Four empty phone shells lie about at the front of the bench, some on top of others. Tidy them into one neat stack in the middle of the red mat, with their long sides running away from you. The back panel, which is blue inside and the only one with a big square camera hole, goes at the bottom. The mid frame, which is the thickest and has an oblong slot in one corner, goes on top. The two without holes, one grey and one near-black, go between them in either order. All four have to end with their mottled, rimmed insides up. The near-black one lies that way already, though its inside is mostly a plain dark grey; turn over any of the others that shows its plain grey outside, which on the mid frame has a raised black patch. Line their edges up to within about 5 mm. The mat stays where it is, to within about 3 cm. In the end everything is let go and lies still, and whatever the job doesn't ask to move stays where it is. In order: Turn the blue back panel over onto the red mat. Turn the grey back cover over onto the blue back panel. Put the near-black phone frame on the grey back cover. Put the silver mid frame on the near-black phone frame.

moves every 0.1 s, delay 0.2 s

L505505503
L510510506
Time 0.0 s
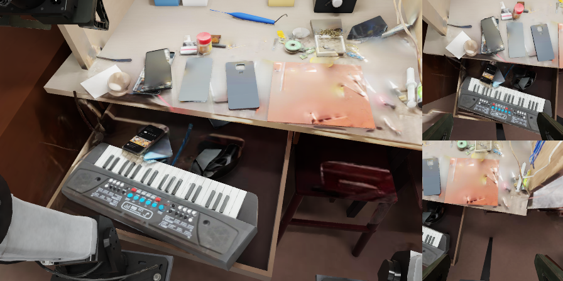C554 R578561331504587549600501491093 L445562350506584553599500488092

L518520512501498500500
L524525514501497500500
L525526512501495500500
L523524512502494500500
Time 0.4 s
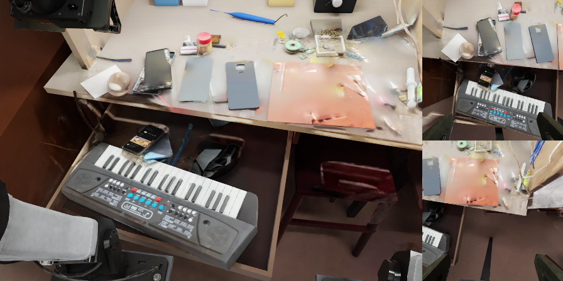C554 R578561331504587549600501491093 L449567353507584554599500486092

L523524513502493499500
L523525513502493499500
L516519509501494500500
L516522510500494500500
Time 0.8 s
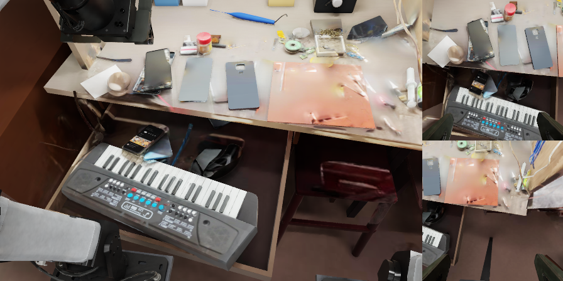C554 R578561331504587549600501491093 L459576359507583555599500487092

L519525515501494500500
L524530517500495500500
L517526511499495501500
L516525511500495501500
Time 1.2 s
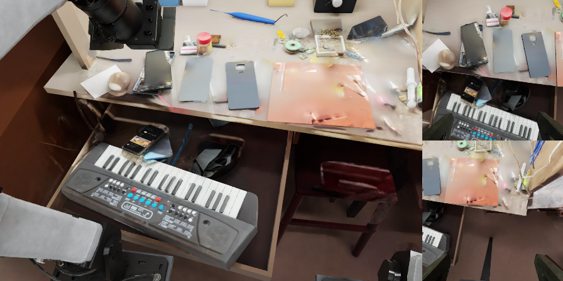C554 R578561331504587549600501491093 L466583363506582557600500490092

L519524514501495501500
L524529516501495501500
L517525510500496501500
L516525510500495501500
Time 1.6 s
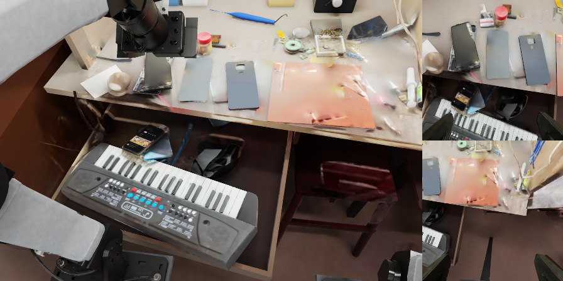C554 R578561331504587549600501491093 L474591368504581558600500492092

L519524514501495501500
L525530516501495501500
L517526511500496501500
L517524511500496501500
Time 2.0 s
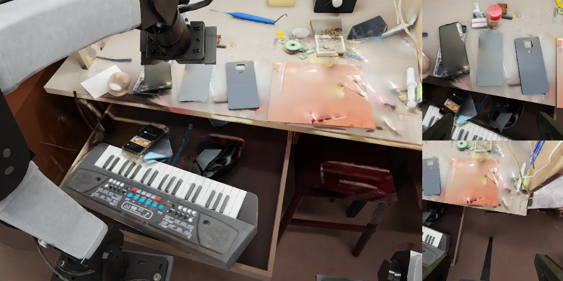C554 R578561331504587549600501491093 L481599373503581559600501495092

L519524514502495501500
L526529516502496501500
L519521512501496501500
L518518514502496500500
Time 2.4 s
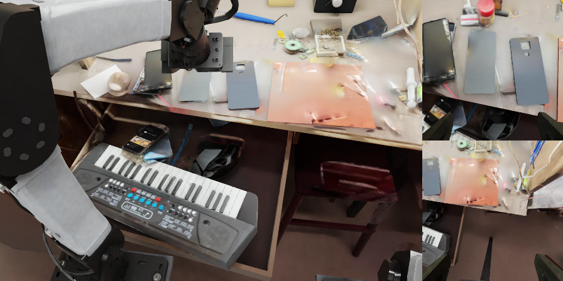C554 R578561331504587549600501491093 L488608377501581559600502497092

L522516519504496499500
L529519523505496499500
L523512517504496500500
L521509517504496499500
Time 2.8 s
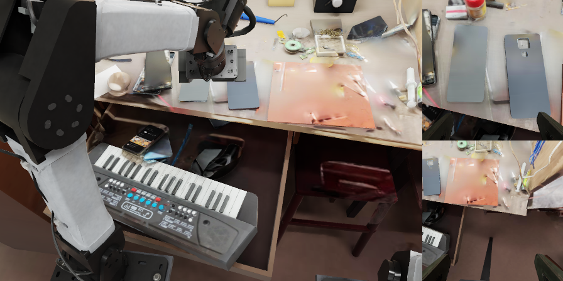C554 R578561331504587549600501491093 L494618381499581559600503499092

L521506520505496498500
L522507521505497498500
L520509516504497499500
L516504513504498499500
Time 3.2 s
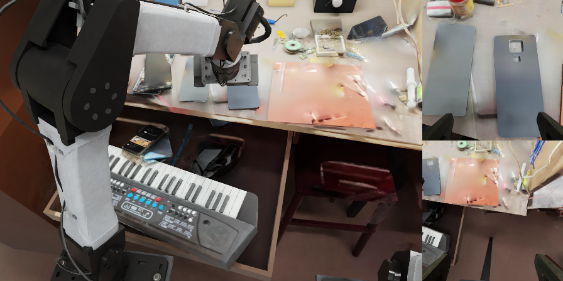C554 R578561331504587549600501491093 L500624385497581559600503501092

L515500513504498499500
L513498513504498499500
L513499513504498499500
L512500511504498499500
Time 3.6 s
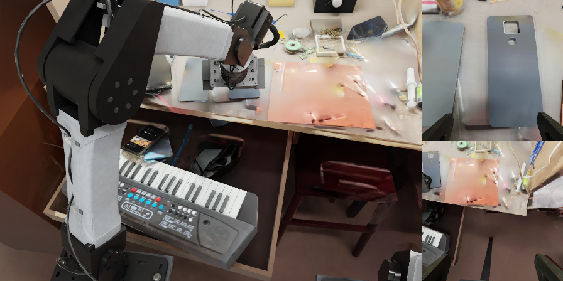C554 R578561331504587549600501491093 L504629387496580559600503502092

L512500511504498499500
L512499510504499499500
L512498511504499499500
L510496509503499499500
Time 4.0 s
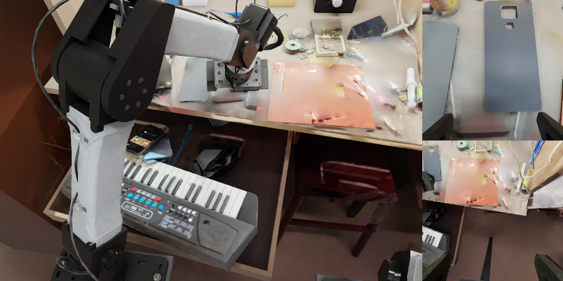C554 R578561331504587549600501491093 L505631388496580560600504503092

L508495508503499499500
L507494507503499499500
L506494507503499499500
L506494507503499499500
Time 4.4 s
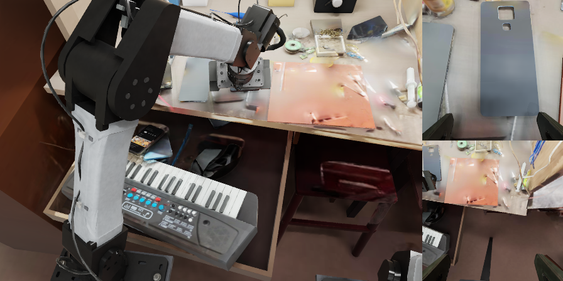C554 R578561331504587549600501491093 L507632389496580560600503503092

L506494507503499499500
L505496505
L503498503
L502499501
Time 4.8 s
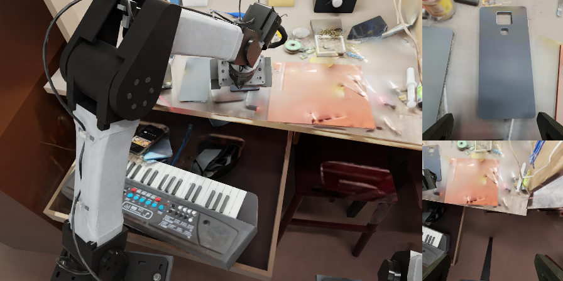C554 R578561331504587549600501491093 L508631391496579561600503503092

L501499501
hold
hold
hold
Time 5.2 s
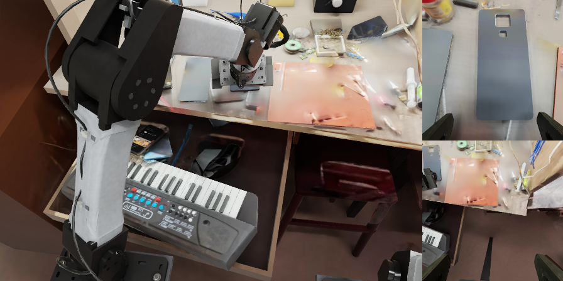C554 R578561331504587549600501491093 L508630391496578562600503504092

hold
L501501507
L503501515
L503501522
L501502523
L499502521
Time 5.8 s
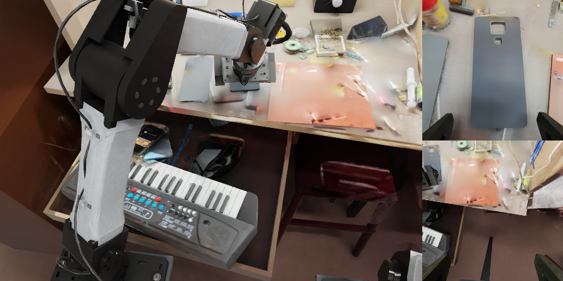C554 R578561331504587549600501491093 L511630394497577563600501504092

L495503519
L493503516
L493503513498501500500
L494504511
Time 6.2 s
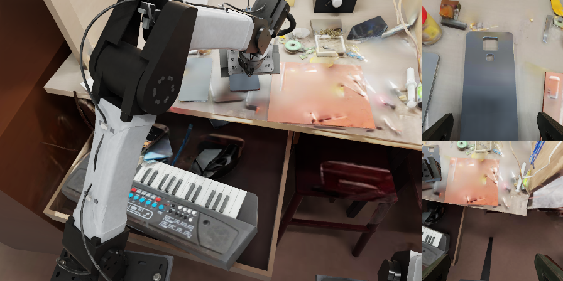C554 R578561331504587549600501491093 L513630401496577564600502504092

L495504510497501500500
L495504509497501500500
L494504509497501500500
L493504507497501500500
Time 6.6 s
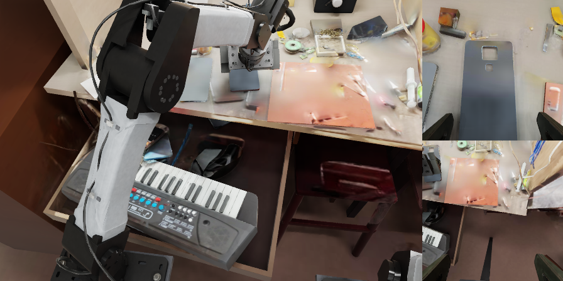C554 R578561331504587549600501491093 L513630405496576564600501504092

L493504505497501500500
L493505502497501500500
L493505501497502500500
L493505501497502500500
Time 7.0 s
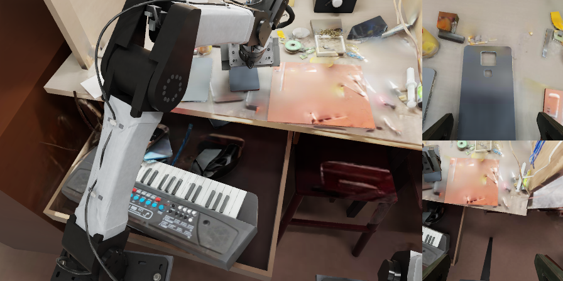C554 R578561331504587549600501491093 L514630407496576564600501505092

L492505501497501501500
L493504500497501501500
L496503500
hold
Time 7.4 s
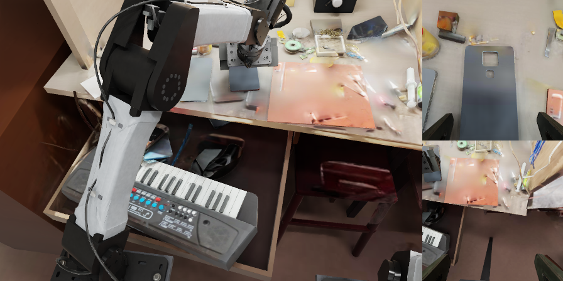C554 R578561331504587549600501491093 L512630407497577563600501504092

hold
hold
hold
hold
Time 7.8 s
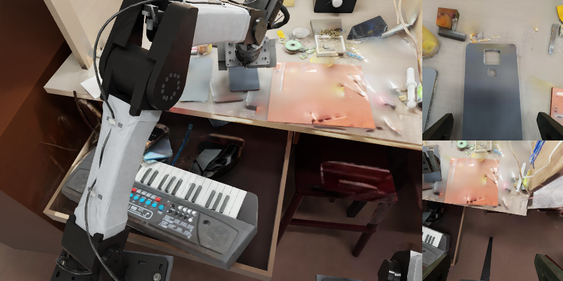C554 R578561331504587549600501491093 L512631407497578562600501503092

hold
L499504500
L498508501
L497511501
L497513501
L496515499
L496516497
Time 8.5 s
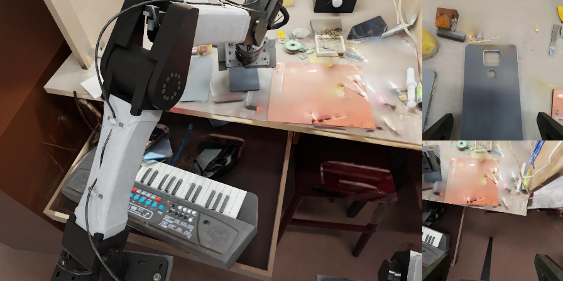C554 R578561331504587549600501491093 L512632408497578563600501503092

L496519495
L495521494
L495521493
L495517493
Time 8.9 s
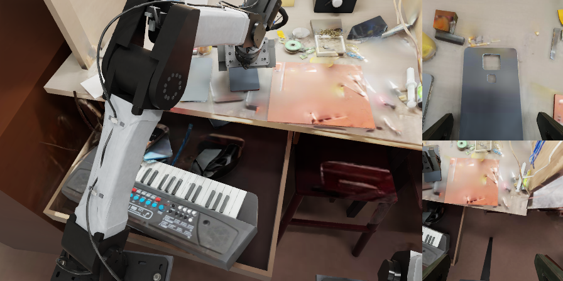C554 R578561331504587549600501491093 L512633409498577564600500503092

L496513494
L496511494
L496511494
L496511494
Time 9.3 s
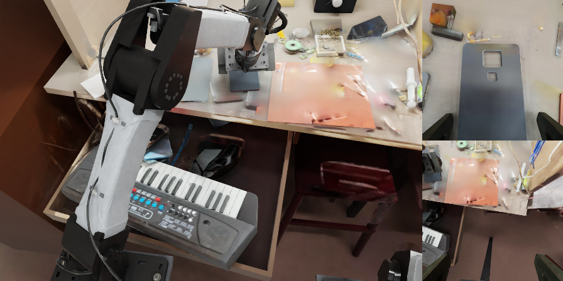C554 R578561331504587549600501491093 L512635409498577563600500503092

L497509495
L498504498
L499502499
hold
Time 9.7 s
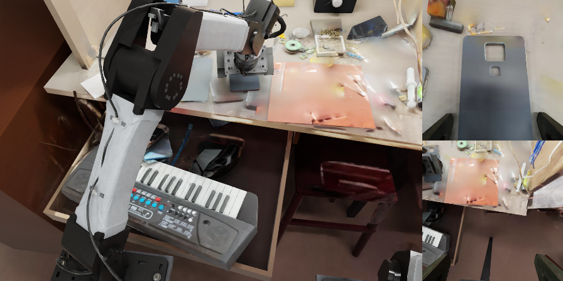C554 R578561331504587549600501491093 L511637407497578562600501503092

hold
hold
hold
hold
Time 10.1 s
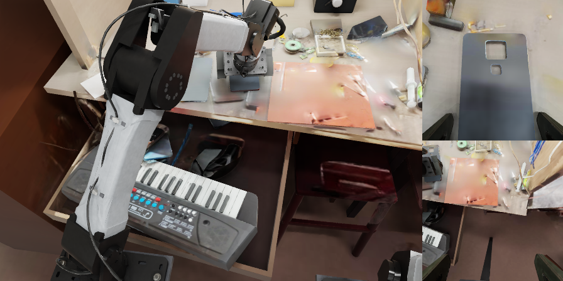C554 R578561331504587549600501491093 L511638407497579562600502503092

L500499500500499500477
L500499500500499500477
L500499500500499500490
L500499500501499500492
L500499500501499500492
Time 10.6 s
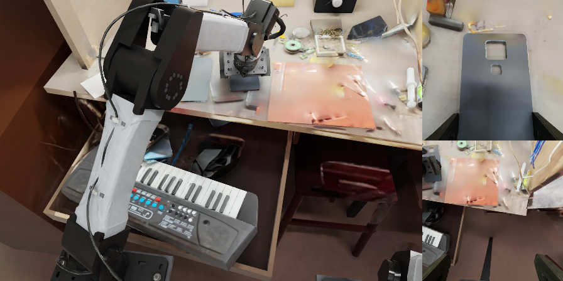C554 R578561331504587549600501491093 L511638407497579562600501503078

L500499500500499500492
R497503503500500503500 L501490501502499499490
R494506507501500505500 L502481503503499498490
R486514515501500512500 L502472504505499497490
R478521522502500518500 L503463505507500496490
R471526527502500523500 L504456503507500492490
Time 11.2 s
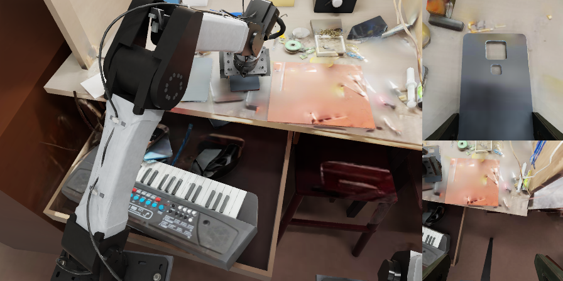C554 R578561332502587549600502491093 L511638407497579562600501503078

R467527528502500526500 L504449501507500489490
R472519519501500521500 L505452502507500489490
R471518519500500522500 L505454498505501484490
R469518523502500523500 L505460493503502479490
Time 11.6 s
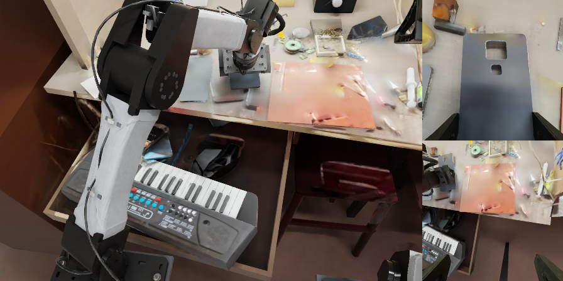C554 R572569340488585552597520490093 L511634407500577563600498503078

R474516518501499520500 L505466492501502482490
R472519517499499522500 L507463491501502479490
R470519521501499523500 L509461488501503476490
R473516517500499520500 L508464489501503480490
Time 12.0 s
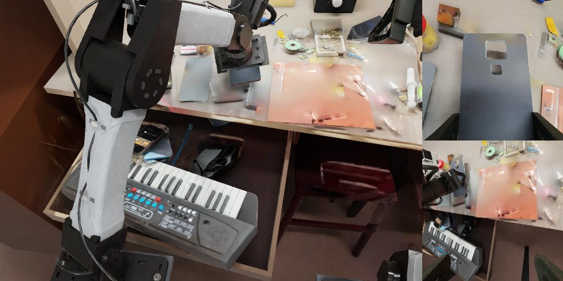C554 R567575347474580554592537490093 L511629405510576564599484503078

R470519516498499522500 L508462489501503478490
R469517521500499524500 L509461487501504475490
R473514514499499520500 L508466488500504480490
R471516513497499522500 L508463487500504478490
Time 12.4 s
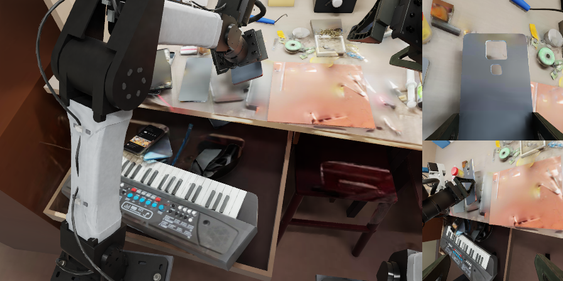C554 R561580354461572557584553492093 L512625402524573564594466503078

R469512519500499524500 L510461486501504475490
R465514523499498527500 L509461482499505472490
R463517521496498530500 L509461481499505471490
R462515521496498530500 L509463479498506471490
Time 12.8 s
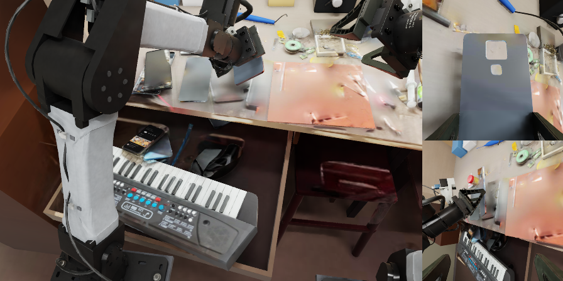C554 R555584362448561560573568494093 L514620399540567563585448502078

R462514520495498531500 L510466477498506471490
R463516518494497531500 L510468476497507470490
R464518517492497531500 L509469476497507470490
R465520517491497531500 L508470475496507471490
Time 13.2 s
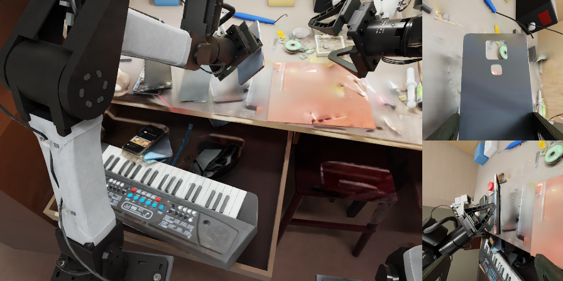C554 R546588372435542563554584500093 L516615395558554562568426501078

R466520516490497530500 L507470475495507472490
R474519507487497523500 L506473480496506479490
R477519506486497521500 L505473482497506481490
R480512509491497518500 L505473484499505482490
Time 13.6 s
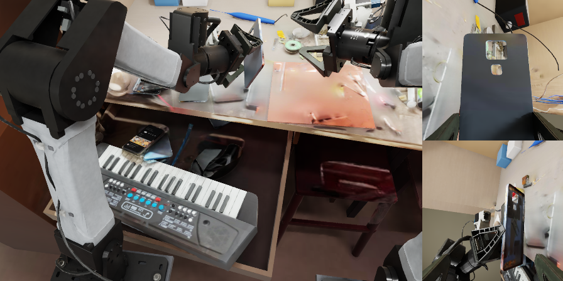C554 R537591381425520563530595505093 L518612390572537559545411501078

R480514510492497517500 L504474485499505483490
R483515506491497514500 L503480486497505487490
R485511506493498512500 L502482487497505487490
R487506506495498510500 L502482487499504487490
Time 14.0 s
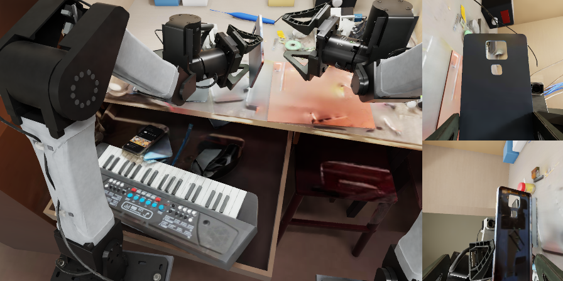C554 R532594385422510562514599502093 L519608387578525557530404501078

R487507507495498509500 L502485487498504487490
R489506508496499508500 L502491488497504489490
R490502508498499506500 L503494490496504491490
R493499507499499504500 L503498490496504491490
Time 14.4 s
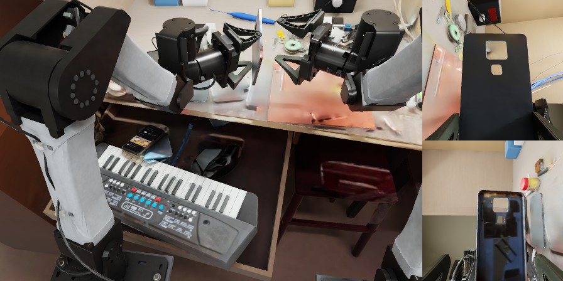C554 R530597386421504561504600498093 L520603384581513556517401500078

R495496506 L503498489496505489490
R496495506 L502499489496504491490
R495495505 L502502491495504495490
R496495505 L502500494497503498490
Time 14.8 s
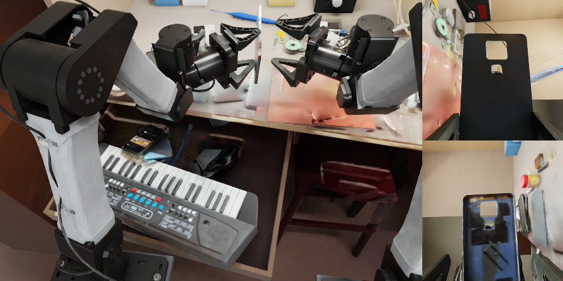C554 R529599386420503560500600495093 L520600382583505555506400499078

R496497504 L503499495499503499490
R498499503 L503498495500503499490
R499500502 L503498495500503499490
L503498495500503499490
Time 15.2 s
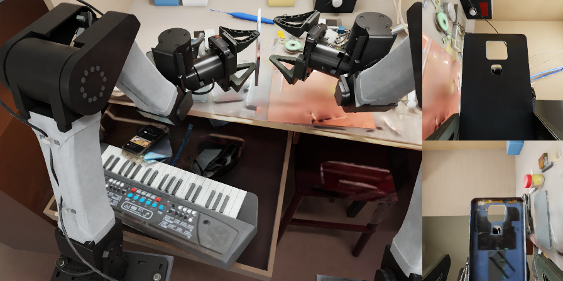C554 R527597387420502559500600497093 L520601382584504555503400503078

L502499496
L502500497
L501500498
hold
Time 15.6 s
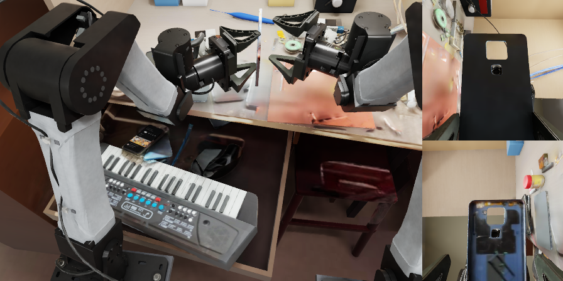C554 R527597387420502560500600497093 L520601381585504553502400503078

hold
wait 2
R497502501
R494503502
R491503502
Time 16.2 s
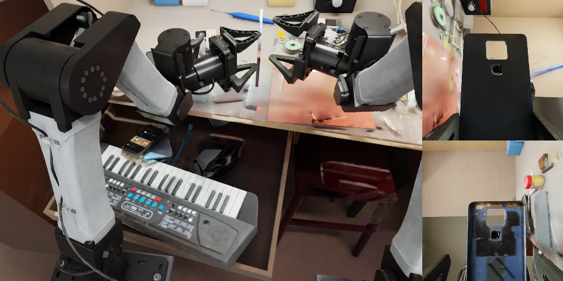C554 R527597388420502560500600497093 L521601380585503552502400503078

R491502502499501500500
R492501503
R493501503
R494502503
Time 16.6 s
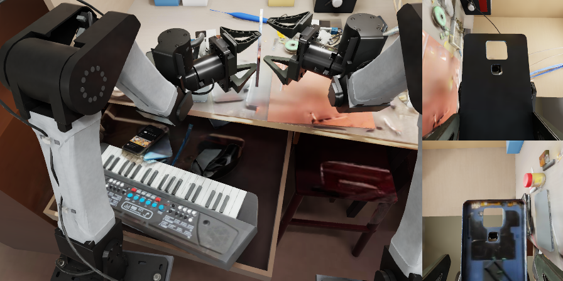C554 R524598388420502560500600497093 L521601380585503552502400503078

R494503503
R495502502
R497501501
hold
